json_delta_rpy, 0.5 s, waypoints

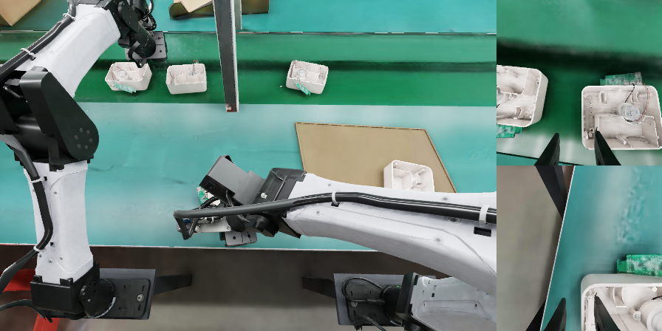R 142 55 44, -8 44 -89, 98 20 2, 24. L 614 278 108, 56 9 -83, 14 -99 -2, 30. Camera 56 -7 552, 43 2 -90, 2 -100 -1

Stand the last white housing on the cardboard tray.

{"right": {"position": {"x": 1.1, "y": -2.5, "z": -9.5}, "rotation": {"roll": -1.7, "pitch": 1.1, "yaw": 0.0}, "grip": 0.26}, "left": {"position": {"x": -17.9, "y": 1.8, "z": 25.4}, "rotation": {"roll": 0.0, "pitch": -0.9, "yaw": 0.0}, "grip": 0.33}}
